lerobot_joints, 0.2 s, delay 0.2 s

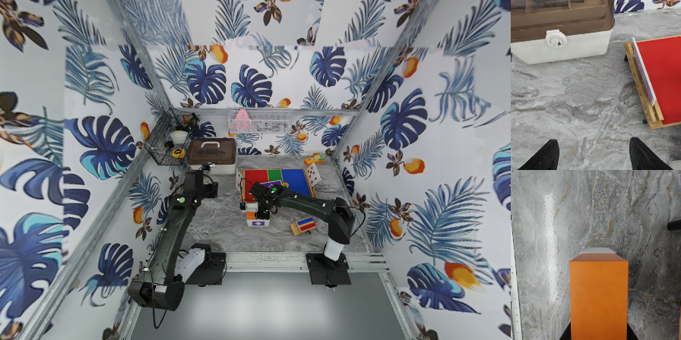R joints 57 104 85 -55 -10 -32, 193 46 129, -2 31 -95, 100 0 -2, 29. L joints -5 55 62 -49 0 0, 284 278 270, 73 -6 -69, -9 -100 -1, 59. Camera -122 62 899, 63 0 -78, 0 -100 1
{"right_j1.pos": 56.8, "right_j2.pos": 104.2, "right_j3.pos": 84.6, "right_j4.pos": -55.2, "right_j5.pos": -10.0, "right_j6.pos": -31.5, "right_grip.pos": 32, "left_j1.pos": -5.0, "left_j2.pos": 55.5, "left_j3.pos": 61.7, "left_j4.pos": -49.2, "left_j5.pos": 0.1, "left_j6.pos": 0.4, "left_grip.pos": 65}

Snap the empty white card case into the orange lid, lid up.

{"right_j1.pos": 56.8, "right_j2.pos": 103.7, "right_j3.pos": 86.3, "right_j4.pos": -55.8, "right_j5.pos": -9.8, "right_j6.pos": -31.6, "right_grip.pos": 0, "left_j1.pos": -5.0, "left_j2.pos": 55.5, "left_j3.pos": 61.7, "left_j4.pos": -49.2, "left_j5.pos": 0.1, "left_j6.pos": 0.4, "left_grip.pos": 65}
